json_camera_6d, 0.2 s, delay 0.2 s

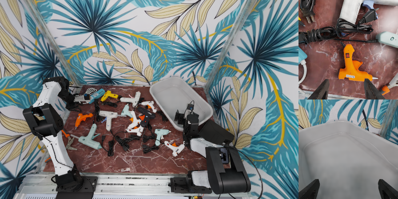R 234 83 832, 10 -54 83, 99 11 -5, 92. L -463 56 859, 24 58 78, 19 76 -62, 51. Camera 832, 1 -62 -78
{"right": {"position": [0.234, 0.083, 0.832], "rotation": [0.060, -0.833, -0.550, 0.993, 0.105, -0.051], "gripper": 0.092}, "left": {"position": [-0.463, 0.056, 0.859], "rotation": [0.951, -0.299, -0.073, 0.190, 0.759, -0.623], "gripper": 0.051}}

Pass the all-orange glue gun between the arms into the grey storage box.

{"right": {"position": [0.234, 0.083, 0.832], "rotation": [0.060, -0.833, -0.550, 0.993, 0.105, -0.051], "gripper": 0.092}, "left": {"position": [-0.444, 0.095, 0.915], "rotation": [0.953, -0.292, -0.079, 0.183, 0.765, -0.617], "gripper": 0.051}}
